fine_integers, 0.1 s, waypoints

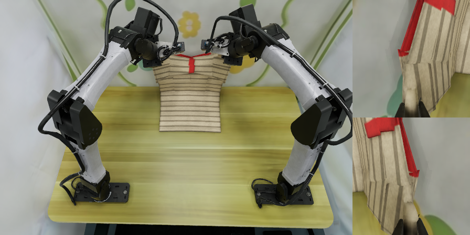R 446 -121 263, 61 22 -76, 79 -10 60, 12. L 441 121 262, 60 -23 -77, -80 -11 -59, 12. Camera -165 33 837, 51 3 -86, 2 -100 -2
44613,-12062,26323,19435,18893,9117,1195,44145,12056,26173,-19634,18939,-9074,1211

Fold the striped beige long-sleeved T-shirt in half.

44336,-12000,24711,19688,19330,8860,0,44186,11942,24437,-19791,19337,-8865,0
